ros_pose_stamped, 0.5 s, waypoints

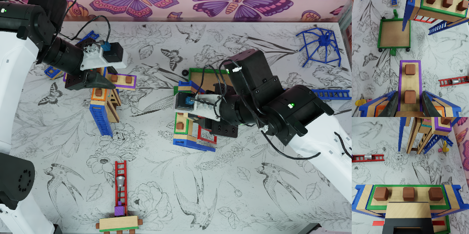R 279 -48 252, 27 59 -77, 96 -10 26, 31. L 358 148 269, 2 -63 -78, -99 7 -8, 31. Camera 3 2 866, 40 0 -92, 0 -100 0
right_pose: {position: {x: 0.2791, y: -0.0477, z: 0.2519}, orientation: {x: -0.667, y: -0.661, z: -0.321, w: 0.121}}
right_gripper: {position: 0.0312}
left_pose: {position: {x: 0.3580, y: 0.1483, z: 0.2687}, orientation: {x: 0.634, y: -0.698, z: 0.254, w: 0.218}}
left_gripper: {position: 0.0311}

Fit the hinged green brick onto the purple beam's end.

right_pose: {position: {x: 0.3155, y: 0.0064, z: 0.2439}, orientation: {x: -0.640, y: -0.605, z: -0.376, w: 0.287}}
right_gripper: {position: 0.0000}
left_pose: {position: {x: 0.3441, y: 0.1374, z: 0.2823}, orientation: {x: 0.614, y: -0.689, z: 0.274, w: 0.269}}
left_gripper: {position: 0.0000}
